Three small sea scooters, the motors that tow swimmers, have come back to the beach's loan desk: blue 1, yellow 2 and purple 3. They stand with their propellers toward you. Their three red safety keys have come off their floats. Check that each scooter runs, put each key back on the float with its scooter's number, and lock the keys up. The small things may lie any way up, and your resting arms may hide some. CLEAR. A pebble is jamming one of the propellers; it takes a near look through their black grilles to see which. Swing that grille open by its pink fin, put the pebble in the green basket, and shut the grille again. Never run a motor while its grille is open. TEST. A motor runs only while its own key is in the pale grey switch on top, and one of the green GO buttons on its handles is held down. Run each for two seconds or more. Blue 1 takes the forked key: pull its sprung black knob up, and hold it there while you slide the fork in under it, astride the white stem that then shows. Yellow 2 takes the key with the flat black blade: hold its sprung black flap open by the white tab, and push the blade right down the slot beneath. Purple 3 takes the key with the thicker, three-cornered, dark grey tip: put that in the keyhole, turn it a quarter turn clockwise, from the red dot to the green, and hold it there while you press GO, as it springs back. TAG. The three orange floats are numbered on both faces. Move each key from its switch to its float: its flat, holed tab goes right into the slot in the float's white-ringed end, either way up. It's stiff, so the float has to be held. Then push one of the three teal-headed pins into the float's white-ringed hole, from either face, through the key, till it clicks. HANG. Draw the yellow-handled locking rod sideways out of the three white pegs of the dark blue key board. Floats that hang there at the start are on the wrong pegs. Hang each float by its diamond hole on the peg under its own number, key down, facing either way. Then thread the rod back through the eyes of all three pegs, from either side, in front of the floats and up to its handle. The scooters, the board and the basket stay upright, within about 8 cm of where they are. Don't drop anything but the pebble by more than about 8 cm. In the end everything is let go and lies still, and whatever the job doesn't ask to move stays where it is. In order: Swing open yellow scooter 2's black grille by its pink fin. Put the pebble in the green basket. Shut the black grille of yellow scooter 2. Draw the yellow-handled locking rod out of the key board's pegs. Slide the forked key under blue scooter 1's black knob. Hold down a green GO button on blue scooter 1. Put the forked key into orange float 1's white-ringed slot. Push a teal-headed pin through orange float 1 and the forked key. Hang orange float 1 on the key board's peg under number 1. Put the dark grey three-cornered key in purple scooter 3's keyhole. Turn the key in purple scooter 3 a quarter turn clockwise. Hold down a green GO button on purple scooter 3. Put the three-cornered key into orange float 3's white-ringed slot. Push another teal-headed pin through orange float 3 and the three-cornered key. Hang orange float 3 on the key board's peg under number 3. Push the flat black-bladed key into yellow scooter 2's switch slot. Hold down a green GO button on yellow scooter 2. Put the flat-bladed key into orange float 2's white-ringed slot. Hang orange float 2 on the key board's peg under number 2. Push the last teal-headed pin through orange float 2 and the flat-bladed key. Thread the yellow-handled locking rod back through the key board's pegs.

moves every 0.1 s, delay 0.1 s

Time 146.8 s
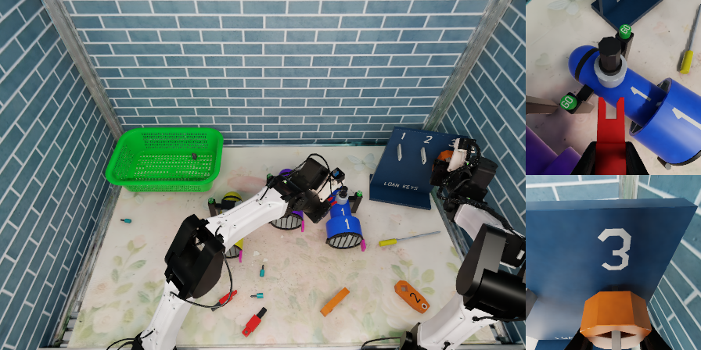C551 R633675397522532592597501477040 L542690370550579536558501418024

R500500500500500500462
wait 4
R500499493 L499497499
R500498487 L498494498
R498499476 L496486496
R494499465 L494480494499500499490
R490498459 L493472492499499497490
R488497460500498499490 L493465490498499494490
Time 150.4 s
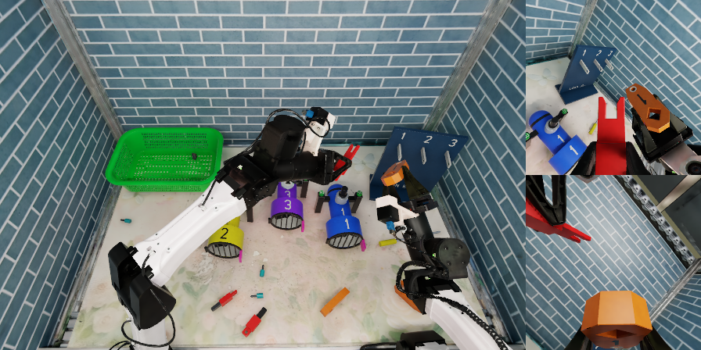C551 R570630353472452583564426479040 L542626358587534537550446432024

R473487478514498485490 L492441480501501483490
R476490480512498487490 L492447481502501485490
R475487478514498486490 L492445480502501484490
R474484477516498485490 L491442480502501483490
R477486480514498487490 L491448482502501484490
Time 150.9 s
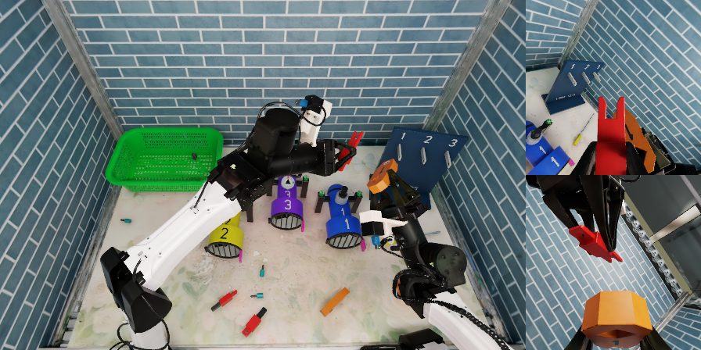C551 R560626347459446574553420471040 L542615356590523538544439434024

R475482478516498487490 L490446481502500484490
R473479476518498486490 L489445480501500483490
R477482479515498488490 L489451481502501485490
R476482479516498487490 L488452480502501486490
R473484478517499486490 L486454480502500486490
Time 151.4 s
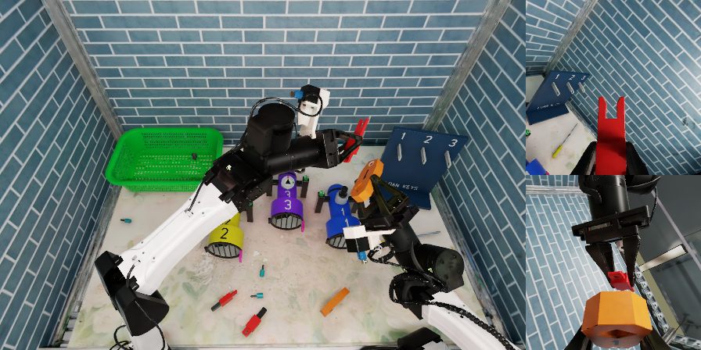C551 R549619339445441559541419458040 L542604353592511538535431436024

R477487482514499488490 L487460481502500488490
R476489483514499488490 L487465481503500490490
R478491486513499488490 L487472482503500492490
R475492485513498489490 L488479484502500493490
R483495490509500491490 L489484486501500495490
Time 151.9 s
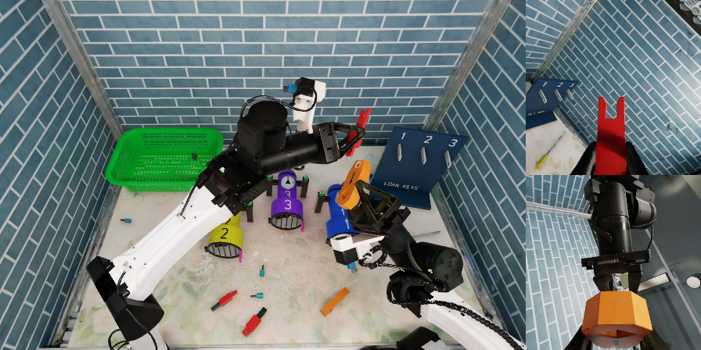C551 R540613332435439546534423446040 L541598350593504538529429436024

R486497492508500492490 L490487487501500495490
R488498493507501493490 L491488488502499496490
R487497493507500494490 L490489487502499496490
R488498494506500494490 L490488488502500496490
R490499496505500495490 L490487488502500496490
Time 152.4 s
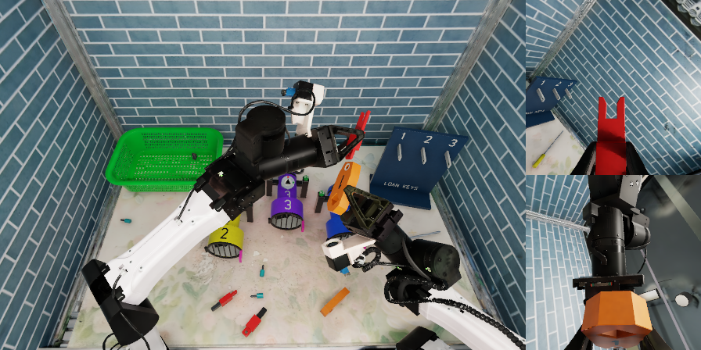C551 R534610328430440537529427438040 L540598349592503538528428436023

R491499496504500495490 L490486489502500496490
R491499495504500495490 L490487488502500496490
R492498495503500495490 L490488488502500497490
R493499497502500496490 L490488488502500497490
R495501499501501497490 L491487489502500497490
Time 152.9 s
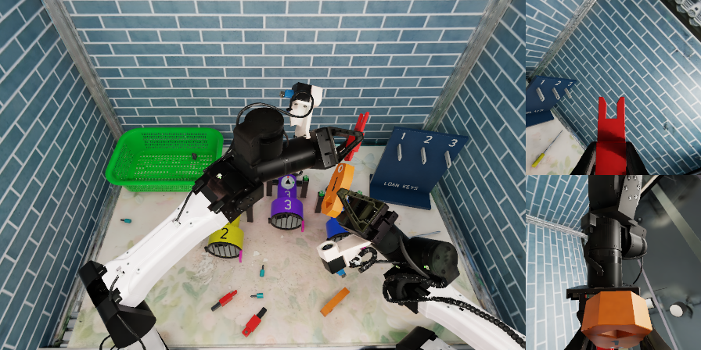C551 R531609326426441533527430434040 L540598348593503538528428436023

R497502500 L491488490502500497490
R498502501 L491489490502500497490
R499502502 L491488490502500497490
R499502502 L493488491502500497490
R499502502 L495490494502500497490
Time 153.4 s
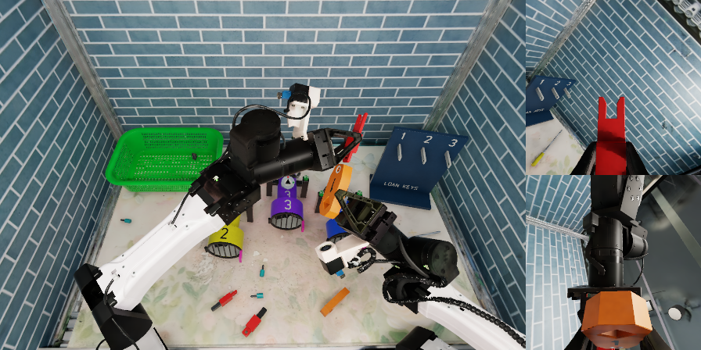C551 R530609326426441532526431433040 L538597346593501538527428436023

L498497498
L501503502
L502505503
R502498500 L502504503
R502497499 L502504503
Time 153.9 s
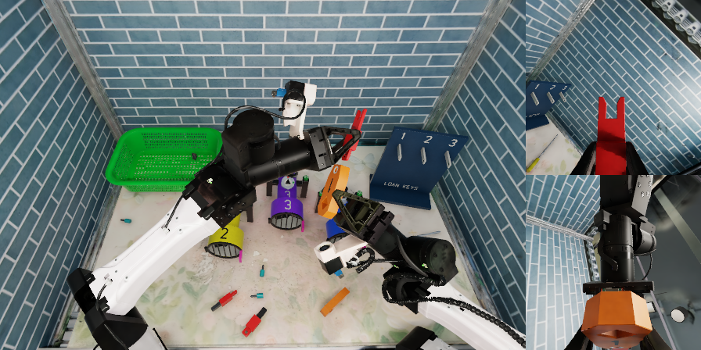C551 R529610327425443533524429434040 L537594345593498538525429434024

R502497499 L502504502
R502498499 L502504502
L502504503
L502504502
L502504502
L502504502
L502504502
L502503501
